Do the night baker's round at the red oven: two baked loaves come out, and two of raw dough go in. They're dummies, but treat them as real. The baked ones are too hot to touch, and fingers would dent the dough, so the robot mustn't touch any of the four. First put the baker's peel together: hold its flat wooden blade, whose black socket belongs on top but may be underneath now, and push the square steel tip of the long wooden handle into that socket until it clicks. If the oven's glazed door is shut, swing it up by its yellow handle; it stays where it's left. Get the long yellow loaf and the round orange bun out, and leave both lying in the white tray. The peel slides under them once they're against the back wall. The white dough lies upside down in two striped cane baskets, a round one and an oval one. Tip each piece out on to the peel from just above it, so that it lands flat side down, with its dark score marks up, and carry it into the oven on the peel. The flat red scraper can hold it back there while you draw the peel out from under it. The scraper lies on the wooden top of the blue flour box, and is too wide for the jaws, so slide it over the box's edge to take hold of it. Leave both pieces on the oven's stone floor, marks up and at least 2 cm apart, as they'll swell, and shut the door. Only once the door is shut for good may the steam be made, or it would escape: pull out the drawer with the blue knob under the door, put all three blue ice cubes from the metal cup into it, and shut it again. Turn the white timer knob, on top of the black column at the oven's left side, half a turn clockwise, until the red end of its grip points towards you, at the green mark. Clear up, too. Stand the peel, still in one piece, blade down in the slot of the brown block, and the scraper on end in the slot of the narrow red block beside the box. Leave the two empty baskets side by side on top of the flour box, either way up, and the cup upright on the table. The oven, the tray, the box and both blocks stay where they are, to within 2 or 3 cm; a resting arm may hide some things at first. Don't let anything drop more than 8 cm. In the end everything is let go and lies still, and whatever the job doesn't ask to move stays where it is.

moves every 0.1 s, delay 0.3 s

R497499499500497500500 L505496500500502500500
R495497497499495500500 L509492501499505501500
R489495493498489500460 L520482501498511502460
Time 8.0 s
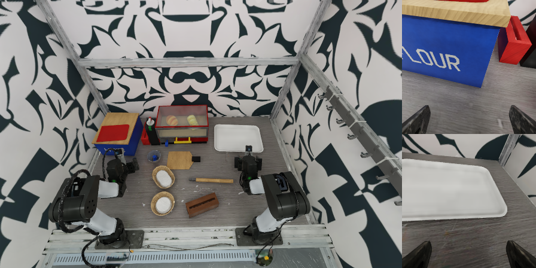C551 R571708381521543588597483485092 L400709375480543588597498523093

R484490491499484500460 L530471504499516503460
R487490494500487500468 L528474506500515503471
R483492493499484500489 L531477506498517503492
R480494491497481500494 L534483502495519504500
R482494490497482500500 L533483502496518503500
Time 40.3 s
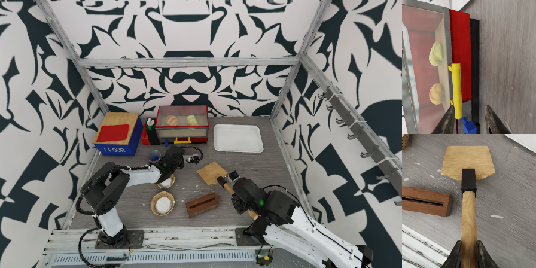C551 R542685318474584548587498550018 L479700387520545587500589454037

R500493525529530505490 L486489510516485501500
R499489526527524505490 L489487507513488499500
R497487525526519506490 L491489505510490498500
R497486524524514505490 L492494503507491498500
R497487521522510502490 L492497503505492498500
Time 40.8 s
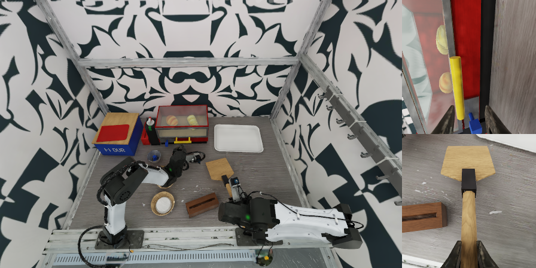C551 R540689317489577563597495523019 L476702392504528596498596472037

R498487519520508500490 L493497502505493498500
R498487518520507499490 L494498502505493498500
R501487517518506498490 L494498502505493498500
R501487517518505497490 L494499502504494499500
R501487517518505497490 L494499502504494499500
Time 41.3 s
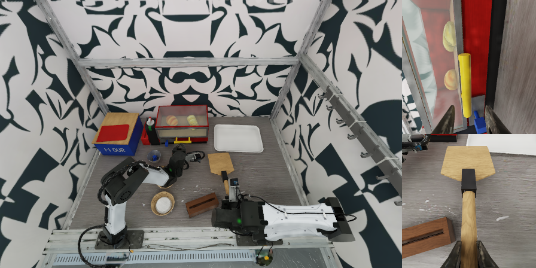C551 R536690320491569572599503510019 L476700393501525597499597475037

R503487516518504495490 L494499502504494499500
R505487514517503494490 L494499502504494498500
R507486514516503494490 L494499502504494498500
R509486513515503494490 L494499502504494498500
R510486514515503493490 L494499502504494498500
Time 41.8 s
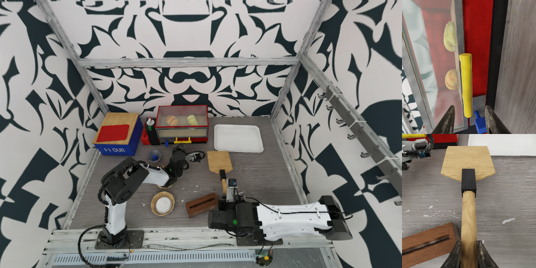C551 R533691321491565575600507506019 L476700393501524597499597476037

R510486513514502493490 L494499502504494498500
R510486513514502492490 L494499502504494498500
R510486513514502492490 L494500501503494499500
R510487513514502492490 L496498501503495499500
R510487513514502492490 L497497501502497499500
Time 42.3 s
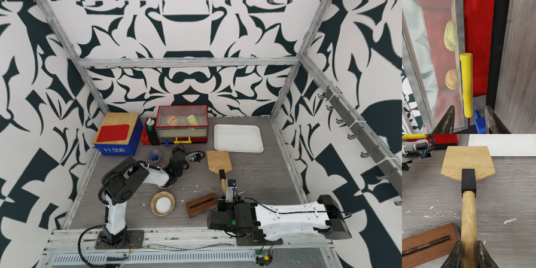C551 R533691321491565575600507506019 L476700393500523597499597477037

R510487513514502492490 L498497501
R510487513514502492490 L499498501
R510487513514502492490
R510487513514502493490
R508487511513502494490
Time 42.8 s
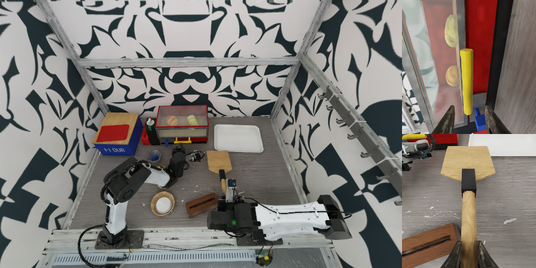C551 R533691321491565576600507506019 L475700393497522598500598478037

R506488510511502496490
R505489508510501497490
R504489508509501498490
R504489508509501498490
R504489508508501498490
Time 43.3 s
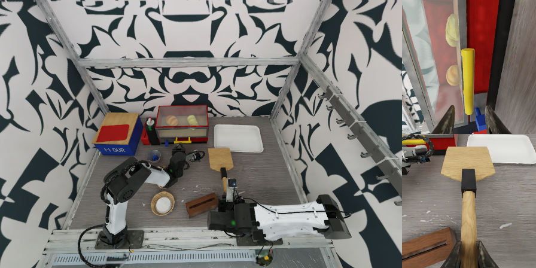C551 R534690322494561579600503506019 L474700393497521598500598479037

R504489508508501498490
R504489508508501498490
R504490507508501498490
R503489507508501498490
R504489507508502498490
R504489508508502498490
R503489508508501498490
R503489508508501499490
R503489507508501499490
R503489507508501498490 L500501502
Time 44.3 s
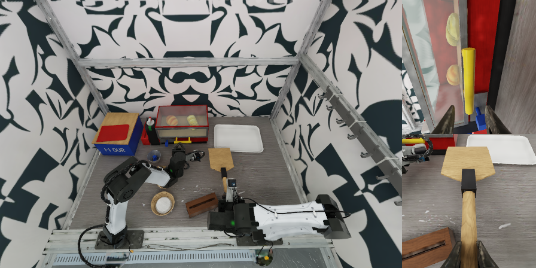C551 R534690322494561579600502506019 L474699393496521598501598479037

R503489508508501498490 L500501504
R503489508508501498490 L500502510
R503489508508502499490 L499503515
R503489507508501499490 L500504520
R503489507508501499490 L497505523
R503489508508501499490 L497505522
R503489508508501499490 L498506519
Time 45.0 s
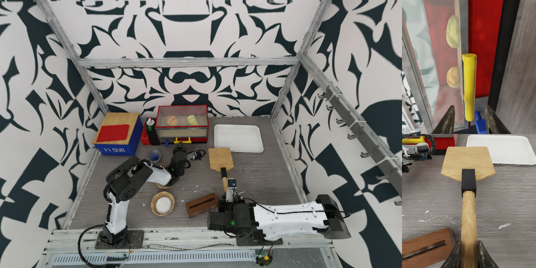C551 R534690322494561579600502506019 L475700396496520598502598480037

R503489508508502499490 L499506513499502502500
R503490507508501498490 L499506508498502503500
R503490507508501498490 L499505504498502503471
R503489508508502498490 L499503503498502503471
R503489508508502498490 L499503502498502503485
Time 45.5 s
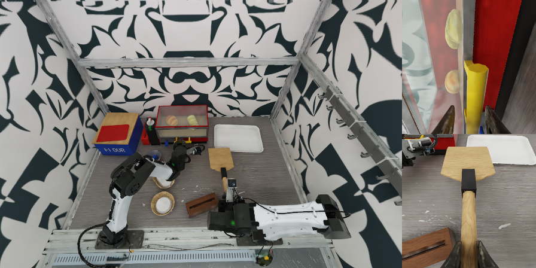C551 R534690322494561579600502506019 L475701403495519598504598481037

R503489508508501499490 L499501502499501501495
R503489508508501499490 L499501502499501501495
R503489507508501499490 L499502502499501501495
R503490507508501498490 L499501502
R503490507508502498490 L499501503
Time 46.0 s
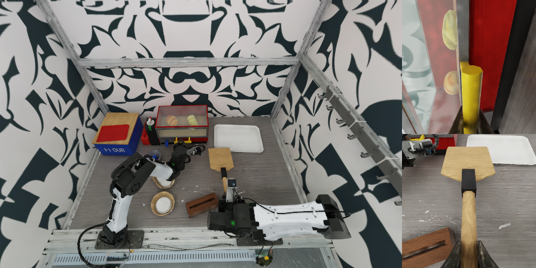C551 R534690322494561579600502506019 L475701404495520598502598480014

R503489508508502498490 L499501502
R503489508508501499490 L499501501498501501490
R503488508508501499490 L499500497493501501490
R503489507508501499490 L499498493489502501490
R503490507508501498490 L499495487482502500490
R503490508508501498490 L499493482477502500490
R503489508508501498490 L499491480474502500490
R503490508508502498490 L499489479473502500490
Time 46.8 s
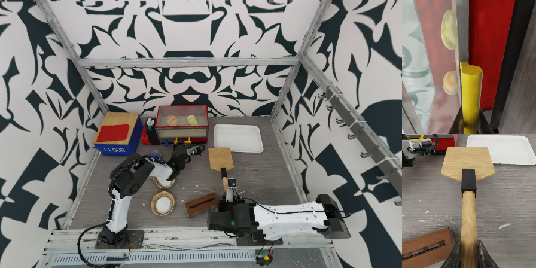C551 R534690322494561579600502506019 L475701403495524597502597477014

R503490507508501498490 L498486479473502500490
R503489507508501499490 L498484478473502500490
R503489508508501499490 L498481478473502499490
R503490508508501498490 L498478478473503499490
R503490508508502498490 L498477480476503499490
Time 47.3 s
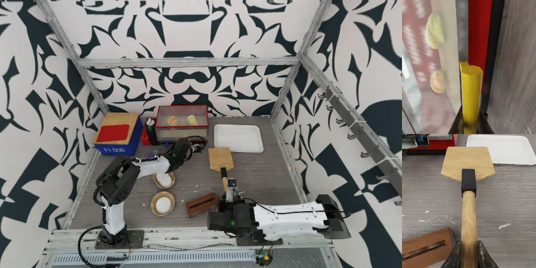C551 R534690322494561579600502506019 L475699397495550586503586450014

R503490507508501498490 L498475481478503498490
R503489507508501498490 L499478485484503498490
R503489508508501499490 L499481488489503499490
R503489508508502498490 L498483491494502499490
R503489508508502499490 L498485493497502499490
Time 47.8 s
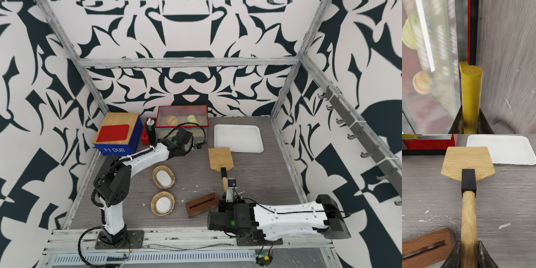C551 R534690322494561579600502506019 L475695392496574567504567426014

R503490507508501498490 L497485494498502499490
R503489507508501499490 L497485494
R503490508508502498490 L497485494
R503489508508502498490 L498485494
R503489508508501499490 L498485494
